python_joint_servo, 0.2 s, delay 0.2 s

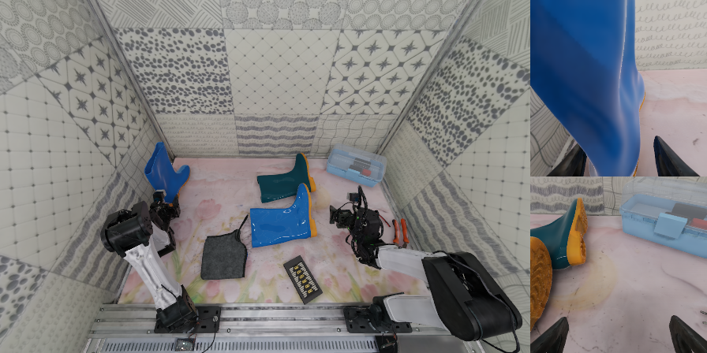R joints 10 81 19 38 8 3, 367 -266 93, 91 2 -42, 2 -100 1, 92. L joints 30 128 38 84 23 8, 436 489 58, 99 12 -11, 11 -99 -9, 61. Camera -43 64 801, 63 -1 -77, 0 -100 1
right.servo_j([0.168, 1.417, 0.337, 0.663, 0.132, 0.048])
right.gripper.move(0.092)
left.servo_j([0.527, 2.238, 0.661, 1.460, 0.406, 0.144])
left.gripper.move(0.061)

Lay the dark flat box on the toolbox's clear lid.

right.servo_j([0.409, 1.134, 0.297, 0.274, 0.291, 0.161])
left.servo_j([0.598, 1.913, 0.490, 1.327, 0.501, 0.147])
left.gripper.move(0.062)
